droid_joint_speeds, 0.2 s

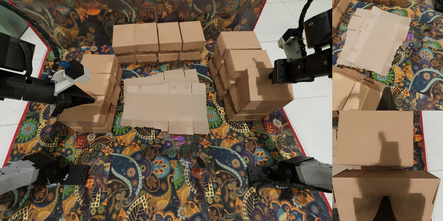R joints 15 71 72 -62 7 11, 293 -342 232, 50 2 -87, 4 -100 1, 0. L joints -22 59 63 -62 32 39, 189 229 243, 22 -65 -73, -94 -34 2, 0. Camera -33 1 617, 45 1 -89, 1 -100 -1

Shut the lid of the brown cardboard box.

[-0.03, 0.04, -0.03, 0.02, -0.02, -0.01, 1.00, 0.00, 0.00, 0.00, 0.00, 0.00, 0.00, 1.00]
